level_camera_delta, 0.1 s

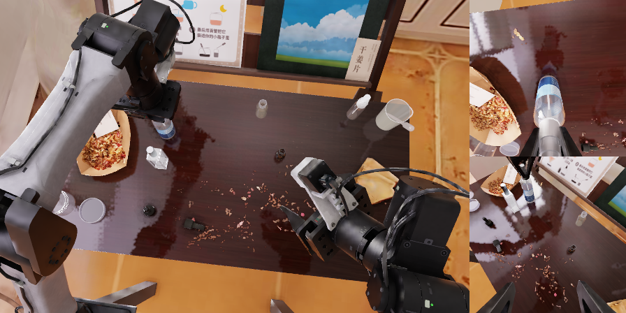R 105 553 77, -51 67 54, 74 1 68, 66. L -148 645 249, -1 100 1, 98 1 -20, 20. Camera 760, 0 97 25, 100 0 0

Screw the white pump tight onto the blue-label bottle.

R500500498500500500501 L502508500498500500498
